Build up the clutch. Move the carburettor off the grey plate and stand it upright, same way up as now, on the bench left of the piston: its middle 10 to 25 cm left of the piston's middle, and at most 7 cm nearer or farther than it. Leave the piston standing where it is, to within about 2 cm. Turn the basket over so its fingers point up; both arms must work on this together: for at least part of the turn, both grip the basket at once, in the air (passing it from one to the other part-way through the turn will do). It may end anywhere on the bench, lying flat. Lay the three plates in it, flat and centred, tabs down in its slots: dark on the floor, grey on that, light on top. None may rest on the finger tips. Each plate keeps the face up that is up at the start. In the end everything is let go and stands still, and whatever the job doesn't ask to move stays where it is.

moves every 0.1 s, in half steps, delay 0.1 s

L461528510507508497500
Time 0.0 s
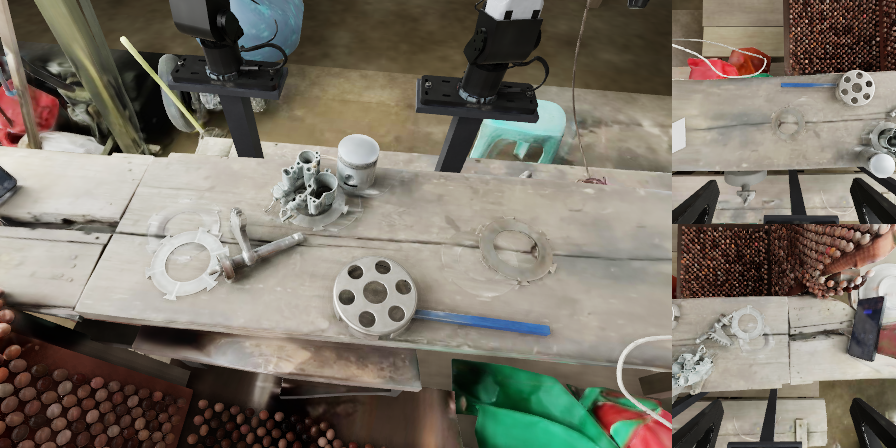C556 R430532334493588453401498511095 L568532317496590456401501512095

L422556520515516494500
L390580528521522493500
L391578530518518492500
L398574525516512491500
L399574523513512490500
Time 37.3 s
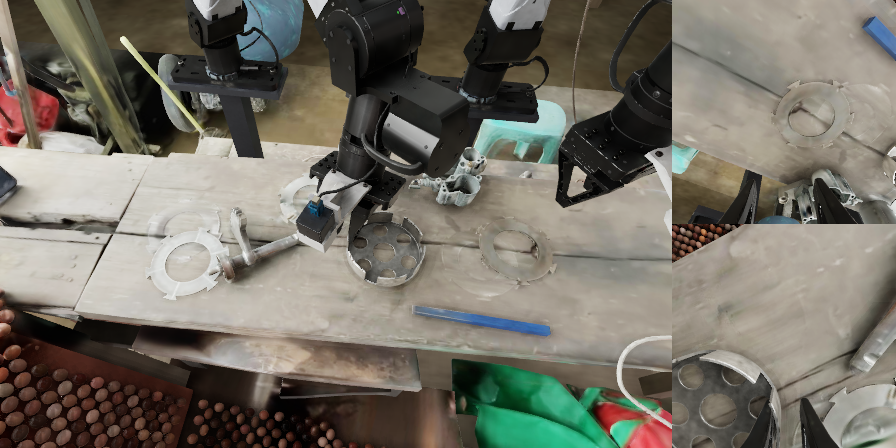C556 R505605315485594469413502549021 L573585316500600502410501457042

R490466508504500505500 L502584495
R489426509502500506500 L503570486493500499500
R487388505 L502556480488500498500
R479386507503484503500 L502538480488500498500
R468396511507466501500 L503526481491500499500
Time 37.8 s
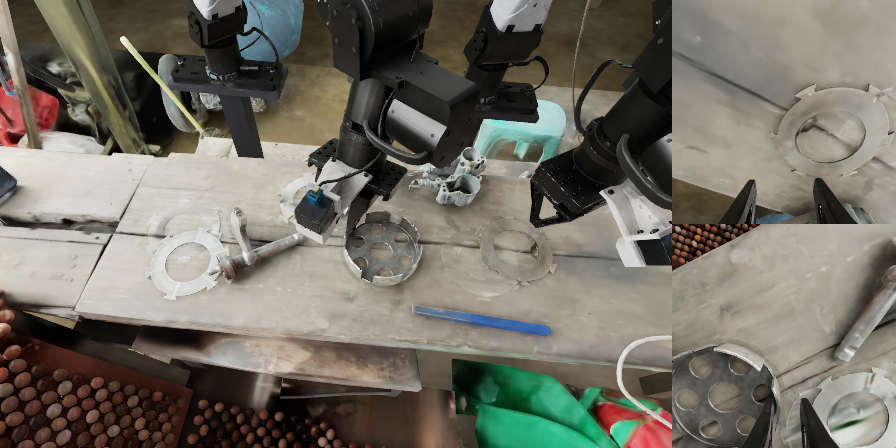C556 R504598316483594471413499549021 L573599318500600505410502457042

R455428521517448504500 L502514484493500499500
R447452524524436505500 L501510491
R447468529528428504506 L500506496
R449472534528424504506 L499506498
R454472534526420500505 L499504498
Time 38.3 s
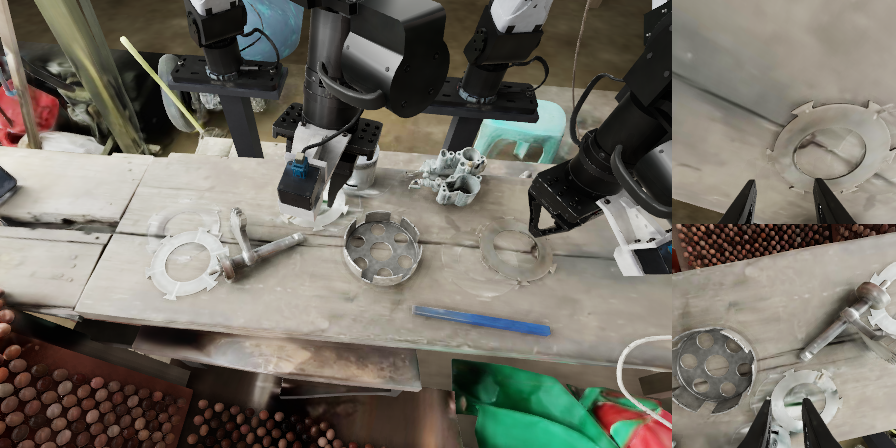C556 R496587317488596475403494521025 L573601316500600502410501457042

R457468533525420498500
R457468533525418498500
R457468533527418497500
R457466533527418497500
R459462532526418496500
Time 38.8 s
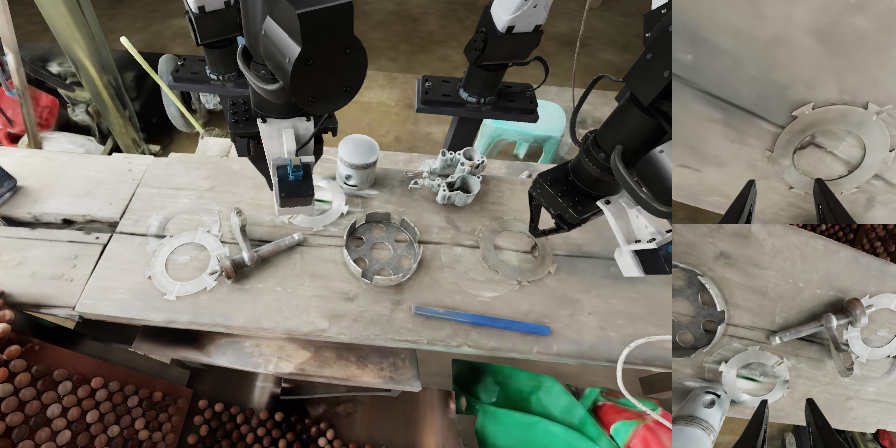C556 R486584320494599487403491477028 L573602316500600502410501457042

R462456529524418494506
R460456530523418493506
R461464531517438493500
R462472533512460493500
R474478530507476491500
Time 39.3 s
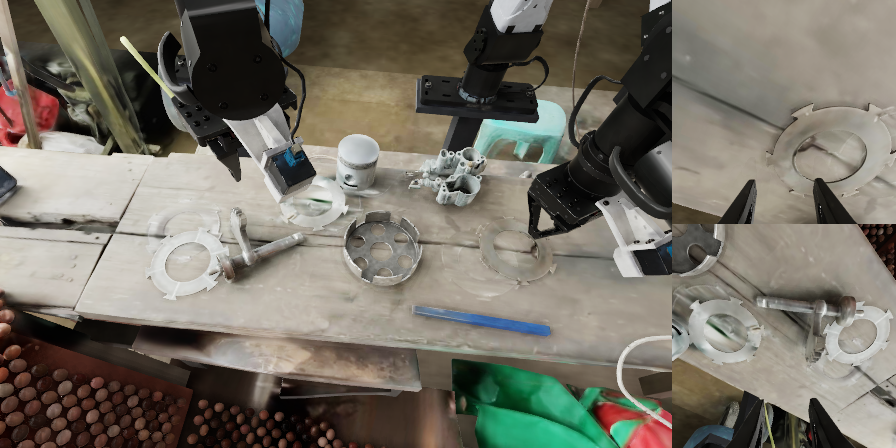C556 R476580323496600498421496439034 L573602316501600501410501457042

R481480527505486491500
R492484523505490491500
R500486520505494491500
R504488520505496491500
R503488518503498492500
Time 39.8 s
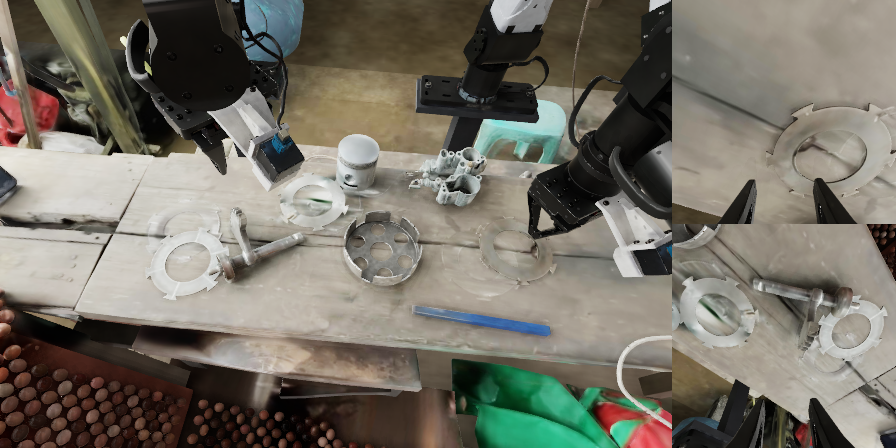C556 R473579324496600499425496434034 L573602316501600501410501457042

R503488518503498492500
R503488518503498492500
R503488518503498492500
R502486516503498492500
R502486516503498492500
R502486516503498492500
R502486516503498492500
R504486516503498492500
R504488514501500493500
R503492512502500495500
R501496508
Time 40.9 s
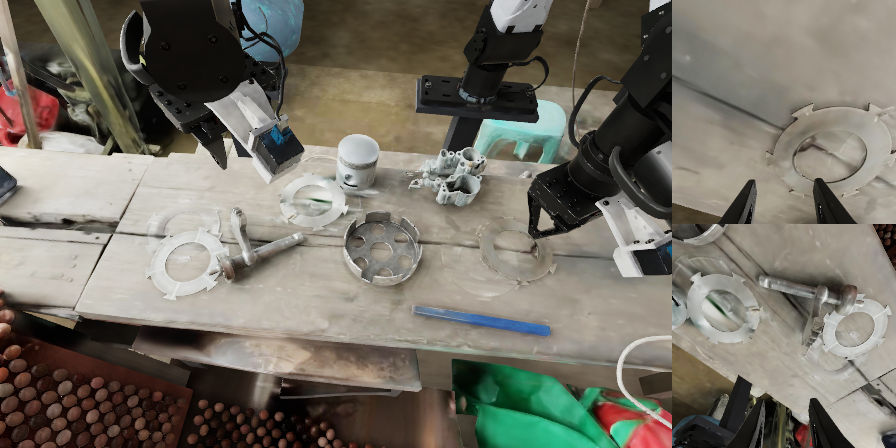C556 R473578325498600500426498433034 L573602316501600501410501457042

R501498508
R500498506
R500498506
R500498506
R500498506
R500498506
R502498506
R502498506
R502498504
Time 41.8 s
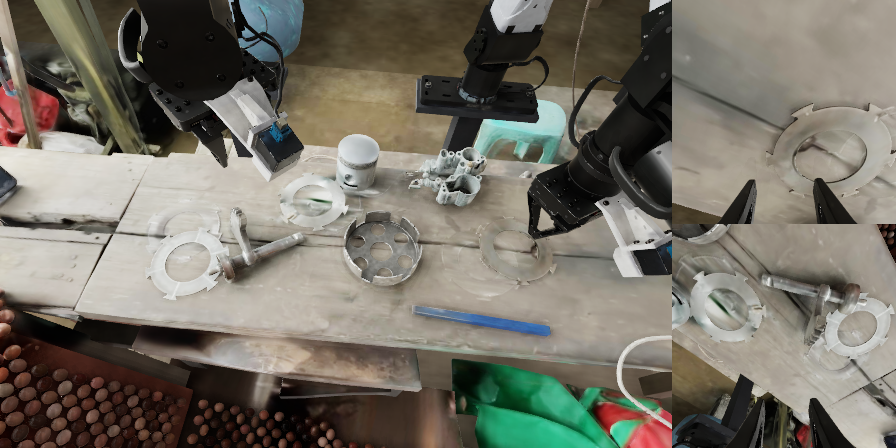C556 R473578326499600501426500433034 L573602316501600501410501457042

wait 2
L502506499
L502510499
L504512498
L504516494
L504520494
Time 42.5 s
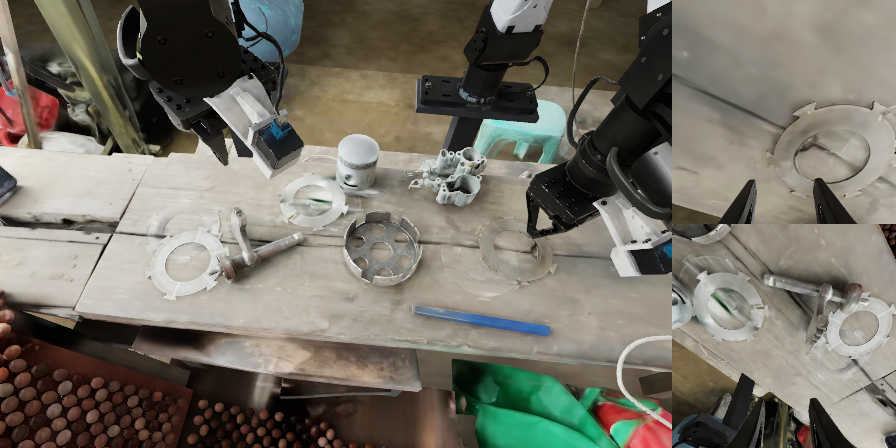C556 R473578326499600501426500433034 L573603317500600502410501457042

L504522494
L507524495
L506524493
L506522493
L506522493
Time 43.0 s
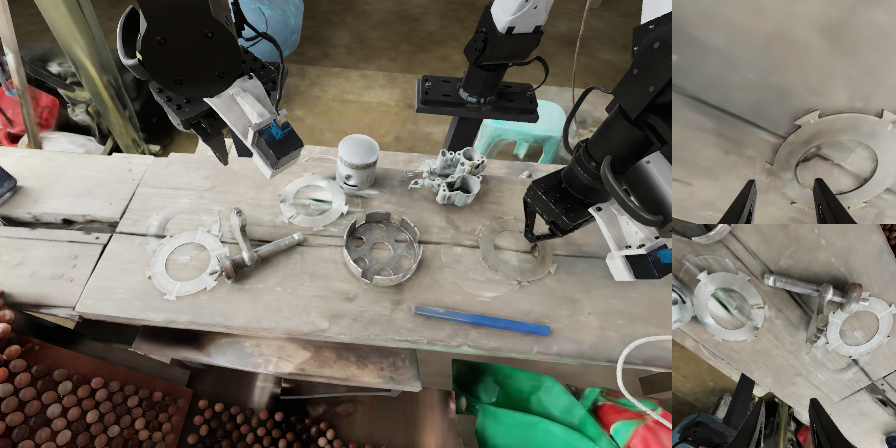C556 R473578326499600501426500433034 L573605316501600502410501457042

L506522493
L505524496
L505526496
L505526496
L505526496
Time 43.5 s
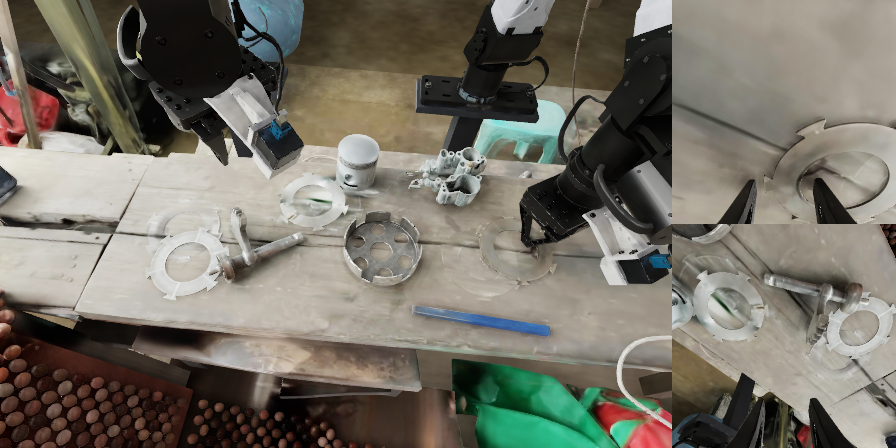C556 R473578326499600501426500433034 L574608316501600502410501457042

L500500500
hold
L500498500
hold
L501500497498500501476
L501500497498500501476
L501500497498500501487
L501500497498500501492
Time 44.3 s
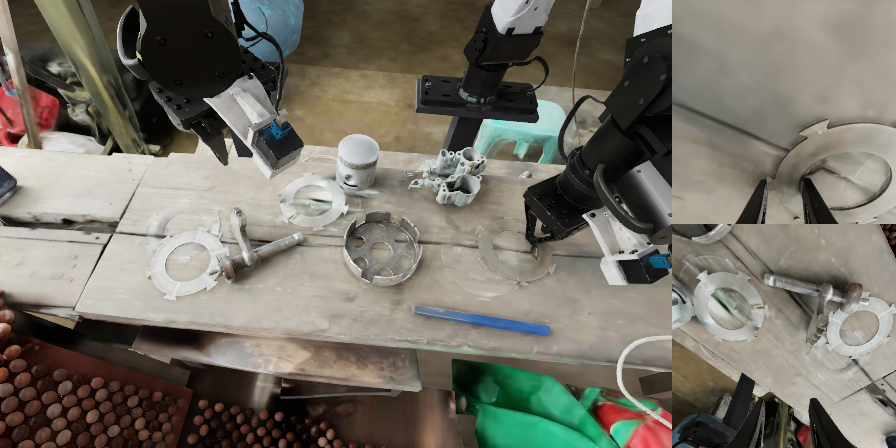C556 R473578326499600501426500433034 L574608316501600502410501457026

L501500497498500501492
L501500497498500501492
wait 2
L499496498
L499494498
L499482498
L501472497
L499428498
L500388494
L487364490497504499490
L472366496500506500490
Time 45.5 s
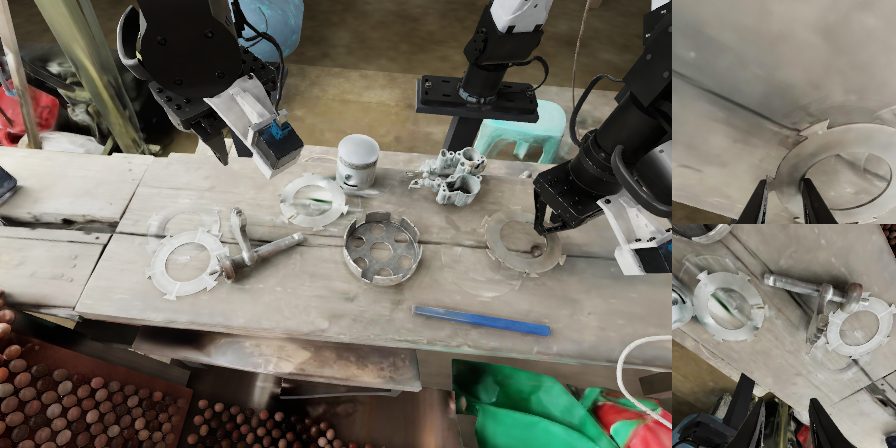C556 R473578326499600501426500433034 L574599315501600500410501456026

L422412515506522500490
L374452524511538500490
L340478526511546500490
L335482515504546500490
L347492503501540502490
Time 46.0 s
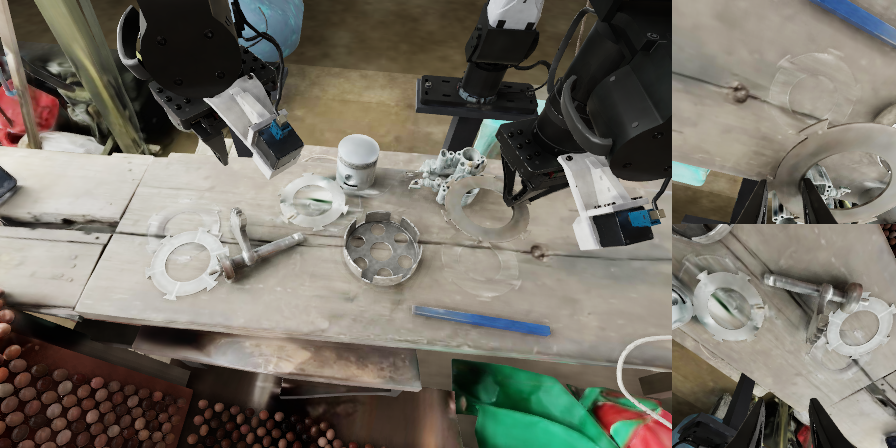C556 R473578326499600501426500433034 L554586317501600501402501479026

L356508497503536501490
L401544496504520500490
L439568489
L466564482498494501490
L474556480498490501490
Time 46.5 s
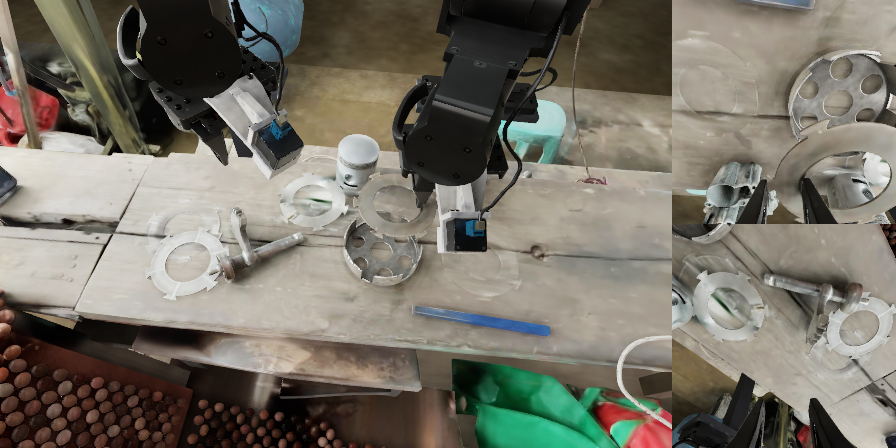C556 R473578326499600501426500433034 L532592318502600503400502501026

L477532481496492502490
L483516485496494502490
L487506495
L488506498
L490506502
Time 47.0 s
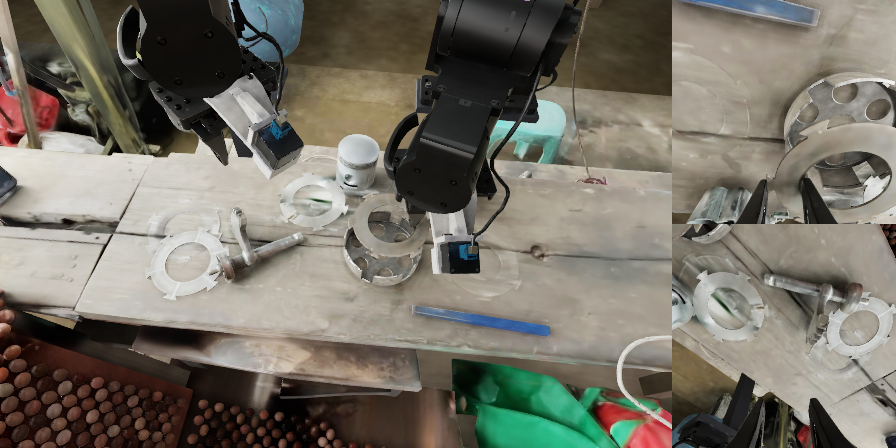C556 R473578326499600501426500433034 L531597315501600500400501497026

L490506502
L491506504
L493506503
L493506503
L493506503
L493506503
L493506503
L493506503
L494502502
L497500499
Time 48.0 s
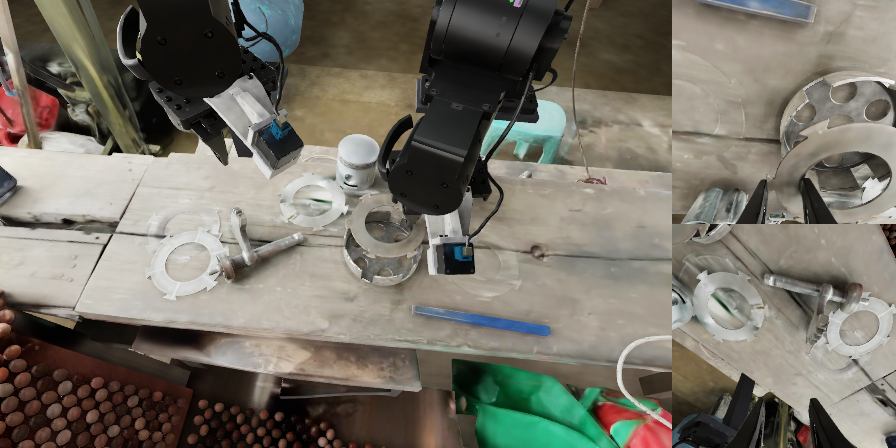C556 R473578326499600501426500433034 L530598315501600501400501497026

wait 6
L499496498
L499496498
L498496496
L499496498
L497500493
L497504488500496500490
L496506484
L497506482498494501490
L496504480496492502490
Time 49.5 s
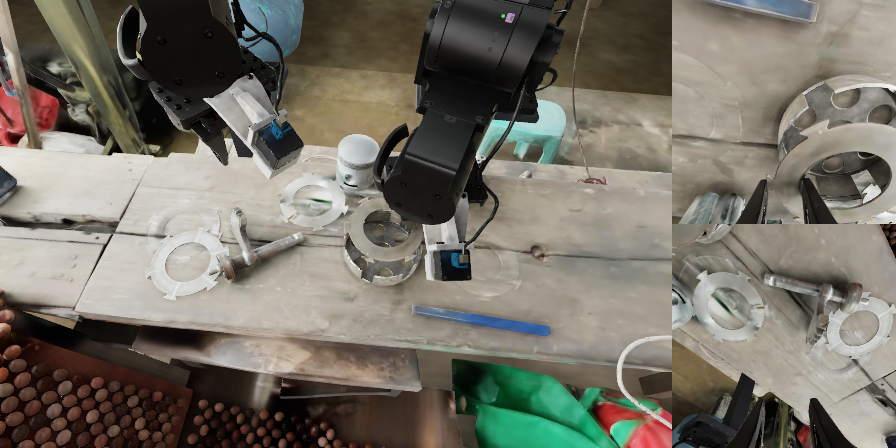C556 R473578326499600501426500433034 L529599315502600503400502496026

L498502479497492503490
L497500482497494503490
L496498486
L497496488
L500496489
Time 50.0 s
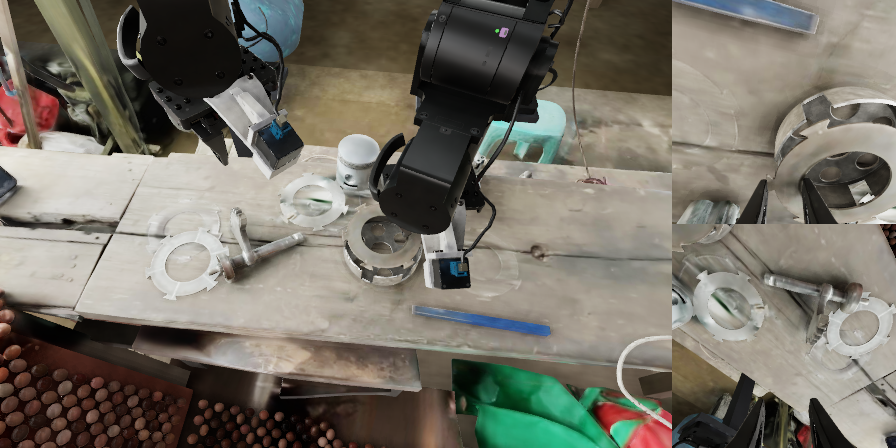C556 R473578326499600501426500433034 L529601314502600503400502493026

L498496490
L501496491
L501496491
L501496491
L500496489
L499496492
L499496492
L500498494
L500498494
L500496494
L500498494
L500498494
L500496494
L500498494
L500496494
L500498494
L500498494
L500498494
L500498494
L500498494
L500498494
L500498496
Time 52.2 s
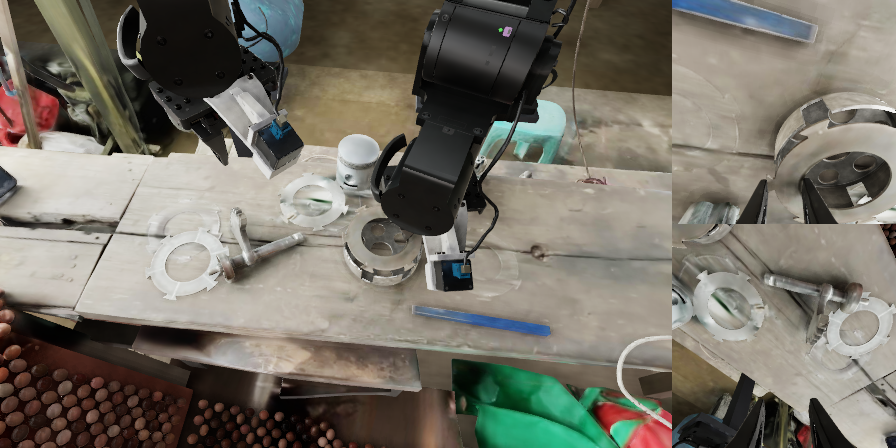C556 R473578326499600501426500433034 L529600313501600502400502493026

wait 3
L499506498
L498514494
L498514494
L496510495
L496506495
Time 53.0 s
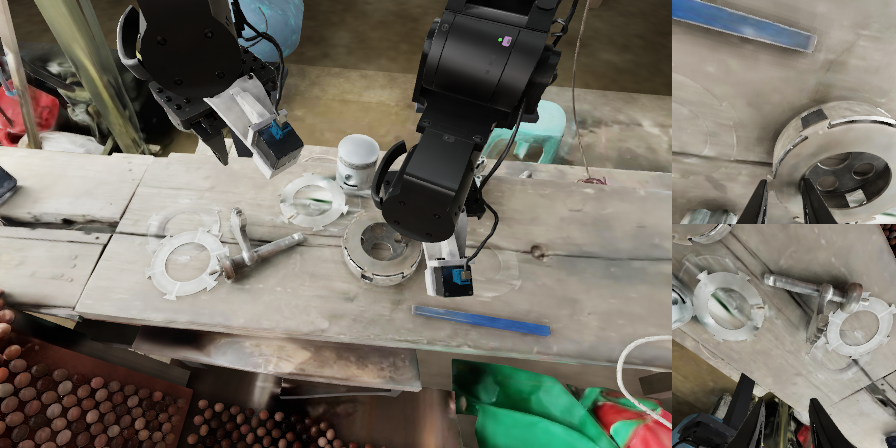C556 R473578326499600501426500433034 L528601311501600501400501492026

L495508493
L495506493
L494504492
L494500490
L493500488
